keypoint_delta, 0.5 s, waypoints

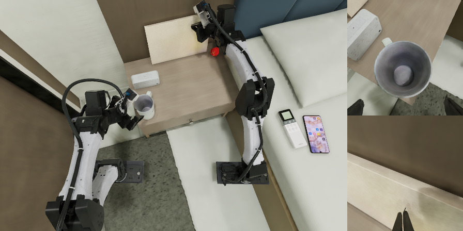R 92 682 660, -63 44 64, 72 1 70, 0. L -164 732 277, 50 72 48, 70 -1 -71, 92. Camera 881, 0 95 33, 100 0 0

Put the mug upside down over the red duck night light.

L518529519501502498494500504
